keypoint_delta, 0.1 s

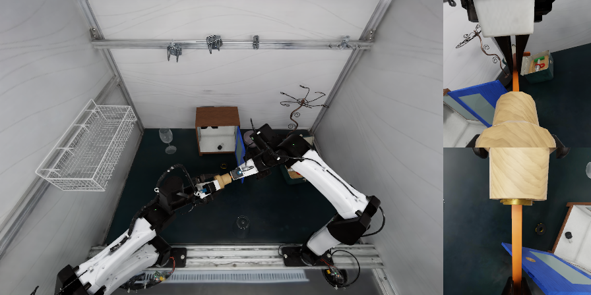R 100 598 383, -43 87 23, -43 -42 80, 6. L -4 606 335, 86 13 49, 37 50 -78, 54. Camera 883, 1 77 64, 100 -1 0

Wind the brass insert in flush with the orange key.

R500500500497497505503503495 L499502501497463509524540453
